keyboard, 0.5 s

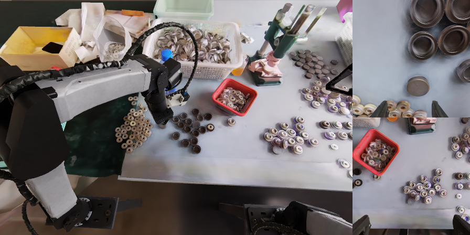R 364 242 198, 2 88 48, 100 0 -4, 93. L -67 500 268, 0 100 2, 48 2 -88, 48. Camera 550, -2 88 47, 100 2 0

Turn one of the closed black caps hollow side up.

L> d1 w1 x1
